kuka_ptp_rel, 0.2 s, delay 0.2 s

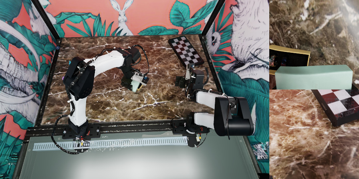R joints -1 67 12 18 2 1, 299 -318 65, 80 -8 -60, -7 -100 3, 95. L joints -42 113 87 -58 16 76, 257 5 81, -13 -27 -95, -88 48 -2, 80. Camera -182 27 844, 47 -3 -88, -5 -100 1

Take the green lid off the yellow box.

L: PTP_REL {A1 0.22, A2 -6.19, A3 -8.27, A4 3.39, A5 -0.71, A6 -5.19}
L: GRIP(77.6)
